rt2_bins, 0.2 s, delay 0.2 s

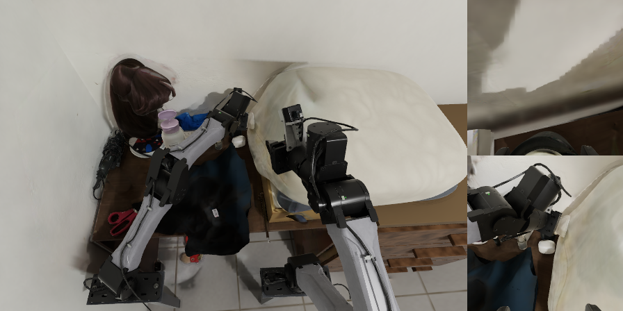R 276 -179 346, 84 28 -47, 31 -95 0, 49. L 578 -90 95, 71 -13 -69, -20 -98 -1, 48. Camera -95 -48 849, 55 -3 -83, -4 -100 1

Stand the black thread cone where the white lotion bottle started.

0 128 128 128 128 128 128 116 128 128 128 128 128 128 164
